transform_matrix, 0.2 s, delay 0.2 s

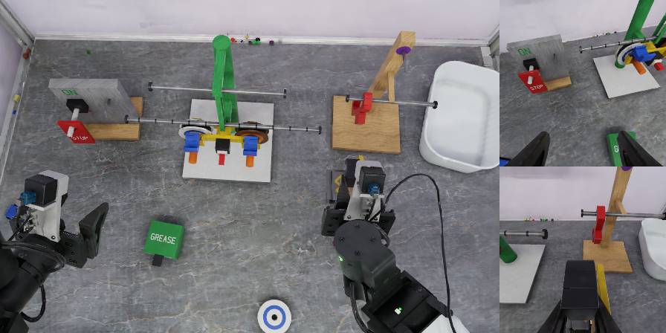R 339 -161 188, 93 -4 -37, -3 -100 2, 22. L 283 271 218, 82 -21 -52, -26 -97 -1, 66. Camera 142 2 817, 33 1 -94, 3 -100 0
right matrix: 0.374 -0.032 0.927 0.339 0.006 -0.999 -0.036 -0.161 0.927 0.019 -0.374 0.188; gripper: 0.022
left matrix: 0.505 -0.256 0.824 0.283 -0.140 -0.967 -0.215 0.271 0.852 -0.007 -0.524 0.218; gripper: 0.066

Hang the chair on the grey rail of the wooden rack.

right matrix: 0.308 -0.009 0.951 0.388 0.002 -1.000 -0.010 -0.254 0.951 0.005 -0.308 0.209; gripper: 0.011
left matrix: 0.516 -0.257 0.817 0.280 -0.135 -0.966 -0.219 0.271 0.846 0.003 -0.533 0.218; gripper: 0.065
